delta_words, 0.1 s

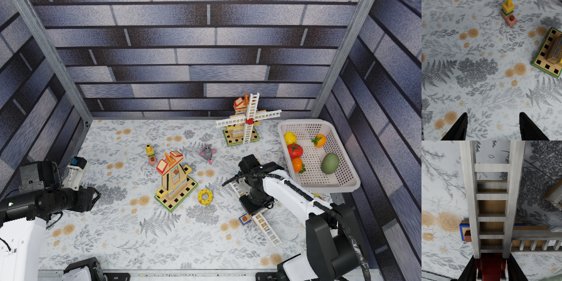R 152 807 345, -1 100 1, 87 0 50, 30. L -383 668 336, 10 82 56, 98 0 -18, 57. Camera 874, 0 77 64, 100 0 0

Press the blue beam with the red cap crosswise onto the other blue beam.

R right 1 down 6 near 1 tipnear 2 tipright 1 close 30 L right 0 close 1
